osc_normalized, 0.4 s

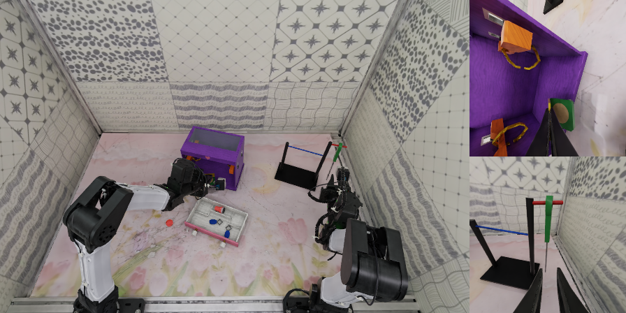R 370 -410 161, 96 -25 -11, -24 -97 11, 21. L 440 35 72, 68 -49 -55, -64 -3 -76, 2. Camera -117 -56 884, 63 -1 -78, -1 -100 1

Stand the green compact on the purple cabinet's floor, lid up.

[0.000, 0.000, 0.000, 0.000, 0.000, 0.000, 0.54, 0.005, 0.004, 0.003, 0.000, 0.000, 0.000, 1.00]
